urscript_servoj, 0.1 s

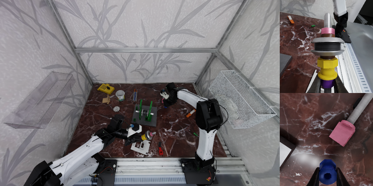R joints 15 121 91 -48 -4 -13, 433 -178 52, 20 12 -97, 47 -88 -1, 29. L joints -34 59 25 -7 56 23, 128 50 156, -11 -92 -38, -98 4 20, 22. Camera -51 61 800, 64 -1 -77, -1 -100 0
servoj([0.2664, 2.1118, 1.5906, -0.8343, -0.0653, -0.2235]) # right
rq_move(177) # right
servoj([-0.5853, 1.0312, 0.4361, -0.1191, 0.9718, 0.4008]) # left
rq_move(196) # left

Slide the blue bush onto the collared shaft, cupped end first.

servoj([0.2647, 2.0887, 1.5868, -0.8302, -0.0671, -0.2248]) # right
rq_move(207) # right
rq_move(225) # left
